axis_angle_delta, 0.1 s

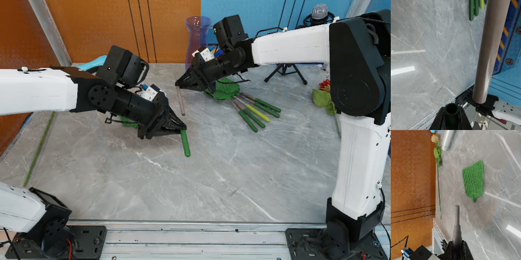R 382 48 157, 10 86 -49, 8 -50 -86, 9. L 225 40 140, 11 -78 -62, 15 -60 78, 13. Camera -157 -1 541, 68 1 -73, 1 -100 0

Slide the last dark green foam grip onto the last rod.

right position: -0.1 0.0 -0.2; rotation: -0.72 0.61 -0.33 0.4; gripper: 0.0
left position: 0.7 -0.4 1.7; rotation: -0.55 -0.80 -0.23 3.8; gripper: 0.0
